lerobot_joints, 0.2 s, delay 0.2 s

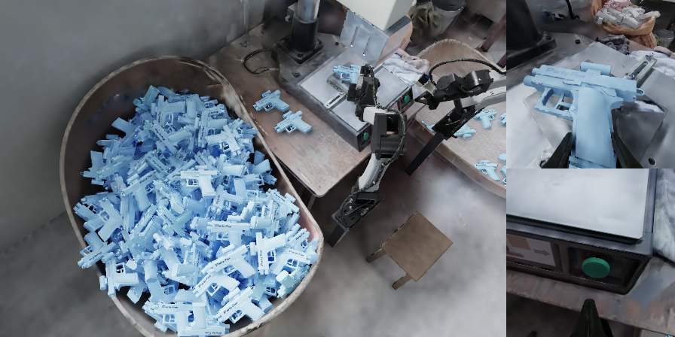R joints 49 31 18 -42 21 27, 164 -226 78, 63 17 -76, 26 -97 0, 0. L joints -43 99 54 20 -1 0, 362 -21 152, 66 -61 -43, -68 -73 0, 39. Camera -111 961 1319, 35 -30 -89, -65 -76 0
{"right_j1.pos": 49.2, "right_j2.pos": 31.0, "right_j3.pos": 18.1, "right_j4.pos": -41.9, "right_j5.pos": 21.5, "right_j6.pos": 26.9, "right_grip.pos": 0, "left_j1.pos": -43.4, "left_j2.pos": 99.4, "left_j3.pos": 54.2, "left_j4.pos": 20.1, "left_j5.pos": -0.8, "left_j6.pos": -0.2, "left_grip.pos": 42}

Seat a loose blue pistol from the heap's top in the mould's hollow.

{"right_j1.pos": 49.2, "right_j2.pos": 31.0, "right_j3.pos": 18.1, "right_j4.pos": -41.9, "right_j5.pos": 21.5, "right_j6.pos": 26.9, "right_grip.pos": 0, "left_j1.pos": -44.7, "left_j2.pos": 99.4, "left_j3.pos": 54.6, "left_j4.pos": 19.9, "left_j5.pos": -1.1, "left_j6.pos": 0.1, "left_grip.pos": 0}
